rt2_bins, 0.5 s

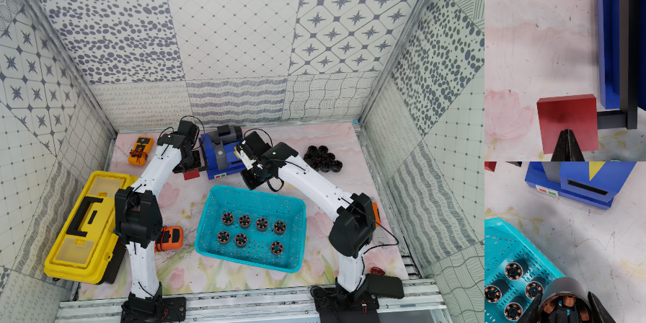R 362 -31 179, 29 21 -93, 51 -86 -4, 42. L 465 201 116, 29 5 -96, 14 -99 -1, 2. Camera -108 22 995, 56 -2 -83, -6 -100 -1

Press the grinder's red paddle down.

0 162 144 95 124 126 90 170 128 128 128 128 128 128 250
